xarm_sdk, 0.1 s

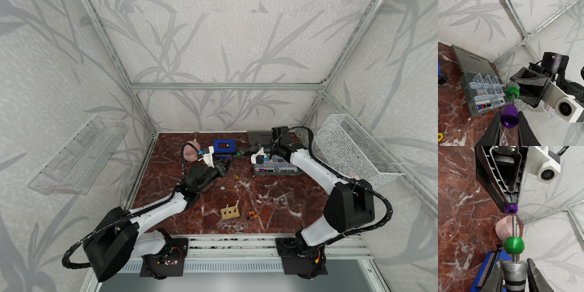R 356 -56 257, 7 96 -26, 53 19 83, 24. L 312 11 261, 67 -74 0, -46 -41 79, 17. Camera -45 55 798, 63 1 -77, 0 -100 -1
right.set_servo_cartesian([356.4, -56.1, 257.3, 107.4, -29.8, 167.2])
right.set_gripper_position(216)
left.set_servo_cartesian([311.9, 10.9, 260.8, 90.1, -38.2, 41.8])
left.set_gripper_position(156)

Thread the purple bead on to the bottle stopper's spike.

right.set_servo_cartesian([357.7, -57.9, 257.8, 107.3, -29.8, 166.9])
right.set_gripper_position(0)
left.set_servo_cartesian([312.6, 11.1, 264.2, 88.9, -38.7, 42.5])
left.set_gripper_position(0)
